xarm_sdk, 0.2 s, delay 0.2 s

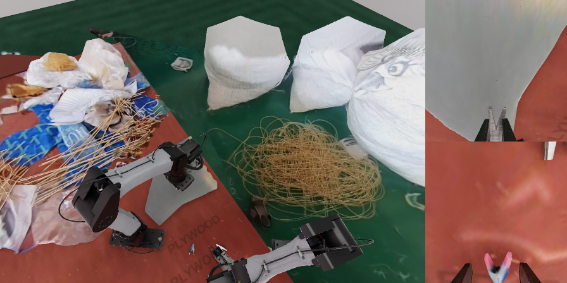R -106 -69 13, 0 -1 -100, 71 -70 1, 45. L 197 167 99, 3 1 -100, -59 -80 -2, 13. Camera -147 28 940, 56 3 -83, 8 -100 2
right.set_servo_cartesian([-106.3, -68.7, 13.2, 179.5, 0.5, 45.5])
right.set_gripper_position(417)
left.set_servo_cartesian([197.2, 167.4, 98.8, -178.9, -1.0, -36.5])
left.set_gripper_position(123)

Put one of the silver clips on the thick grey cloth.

right.set_servo_cartesian([-106.2, -68.5, 13.2, 179.5, 0.5, 45.4])
right.set_gripper_position(407)
left.set_servo_cartesian([214.6, 232.7, 85.4, -180.4, 0.5, -37.0])
left.set_gripper_position(0)
